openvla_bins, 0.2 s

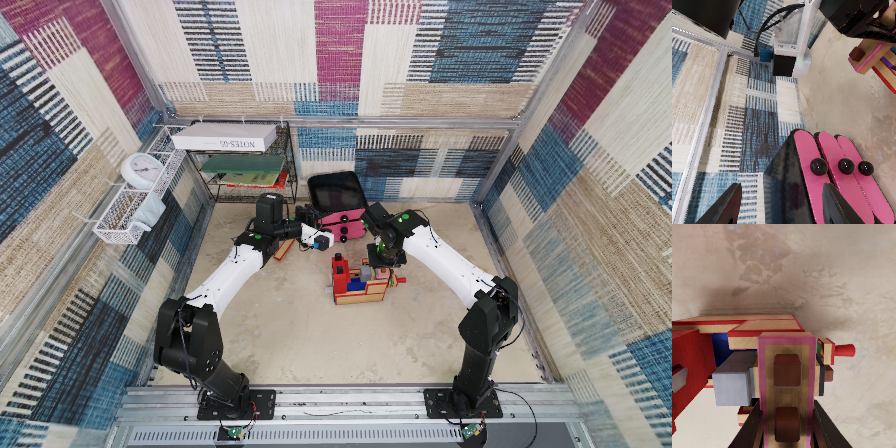R 137 120 857, -2 45 89, 100 -7 5, 31. L -24 -6 819, 85 -16 50, -9 89 44, 53. Camera 911, 1 -63 -78

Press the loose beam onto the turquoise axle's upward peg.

128 131 130 128 128 128 0 128 128 128 128 128 128 154
